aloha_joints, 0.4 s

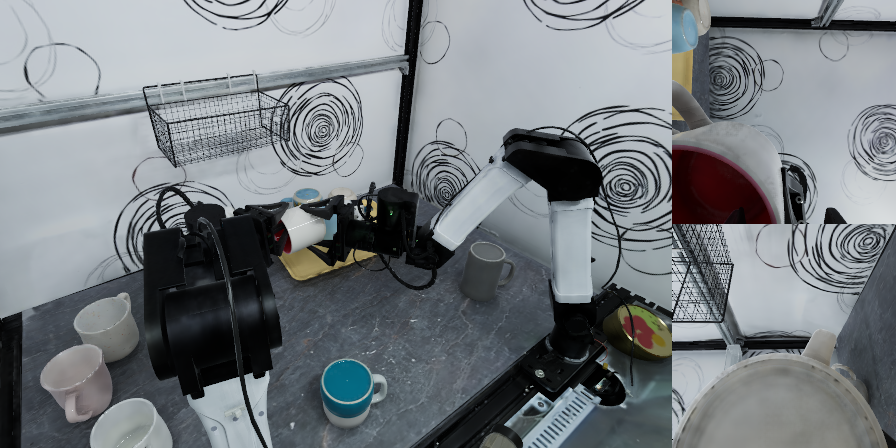R joints 36 107 48 59 1 91, 418 0 201, 82 58 -1, -1 0 -100, 83. L joints -15 105 54 53 52 -93, 416 53 243, 38 -92 3, 1 4 100, 39. Camera -140 326 615, 69 -49 -54, -58 -82 0
[-0.268, 1.841, 0.945, 0.928, 0.906, -1.619, 0.41, 0.627, 1.871, 0.829, 1.030, 0.021, 1.580, 0.88]

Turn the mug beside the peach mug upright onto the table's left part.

[-0.286, 1.876, 0.975, 0.936, 0.886, -1.631, 0.00, 0.624, 1.871, 0.830, 1.031, 0.013, 1.576, 0.45]
